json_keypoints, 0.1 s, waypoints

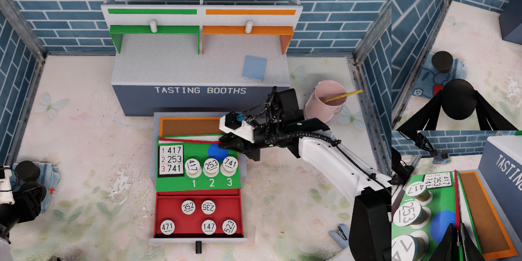R 332 -69 146, 8 85 -52, 100 -9 -1, 15. L 210 438 95, 73 2 -69, 16 -98 14, 55. Camera 2 -4 867, 45 1 -89, 1 -100 -1
{"right": {"points": [322.5, -170.5, 208.1, 313.9, -66.9, 145.6, 349.2, -70.2, 145.4]}, "left": {"points": [122.6, 435.6, 177.0, 216.1, 401.4, 100.1, 203.8, 474.8, 89.2]}}

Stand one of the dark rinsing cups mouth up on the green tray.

{"right": {"points": [298.6, -153.2, 250.4, 310.9, -39.7, 209.6, 344.8, -46.9, 214.7]}, "left": {"points": [126.2, 411.8, 196.4, 221.3, 372.5, 125.7, 210.7, 439.0, 108.5]}}
